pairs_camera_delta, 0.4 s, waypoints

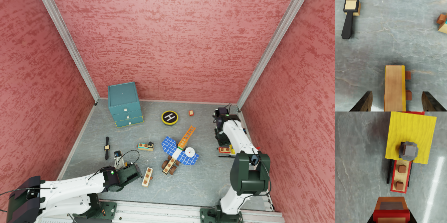R 315 173 853, 29 54 79, 12 80 -59, 31. L -239 308 813, -17 1 99, 97 -19 17, 61. Camera 896, 1 -64 -77

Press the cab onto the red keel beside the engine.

R: position x=+9 y=+27 z=+16 rotation rx=-2.8 ry=+6.0 rz=+4.2 grip=-31 | L: position x=+0 y=+0 z=+0 rotation rx=+0.1 ry=+0.0 rz=+0.0 grip=+1
